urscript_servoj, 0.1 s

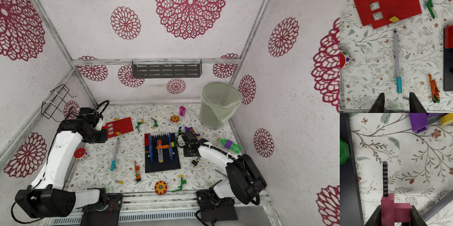R joints 28 81 42 -36 8 27, 255 -196 56, 32 1 -95, 1 -100 0, 35. L joints 0 76 79 -75 0 -1, 270 303 233, 31 0 -95, 0 -100 0, 30. Camera -116 -46 884, 65 -3 -76, -4 -100 0
servoj([0.4844, 1.4154, 0.7339, -0.6204, 0.1318, 0.4672]) # right
rq_move(160) # right
servoj([-0.0049, 1.3316, 1.3843, -1.3134, 0.0042, -0.0103]) # left
rq_move(174) # left

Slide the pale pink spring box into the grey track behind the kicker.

servoj([0.4867, 1.4058, 0.7437, -0.6253, 0.1319, 0.4664]) # right
rq_move(255) # right
rq_move(175) # left
